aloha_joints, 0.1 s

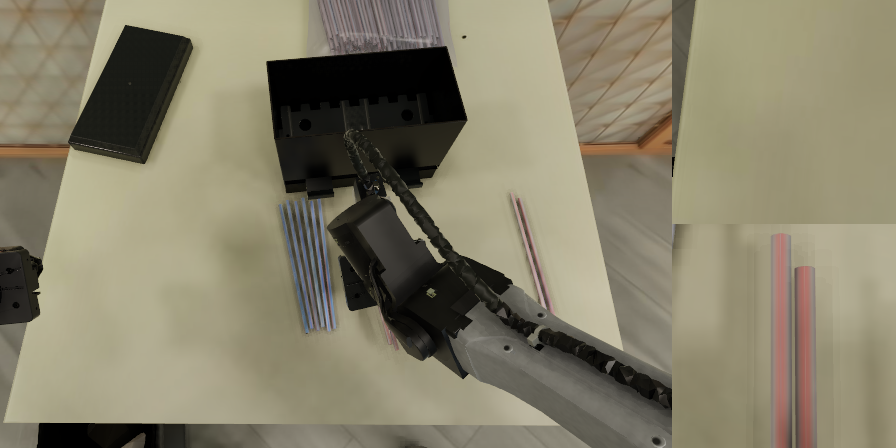R joints 38 90 47 -20 13 23, 295 -45 51, 49 9 -87, 21 -98 1, 12. L joints 29 66 52 -48 12 21, 259 332 153, 51 4 -86, 9 -100 1, 17. Camera 111 28 641, 37 -5 -93, -3 -100 4
[0.502, 1.144, 0.912, -0.845, 0.208, 0.358, 0.18, 0.670, 1.565, 0.819, -0.357, 0.232, 0.402, 0.13]

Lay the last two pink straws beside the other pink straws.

[0.502, 1.144, 0.912, -0.845, 0.208, 0.358, 0.19, 0.406, 1.449, 0.700, -0.281, 0.067, 0.104, 0.11]
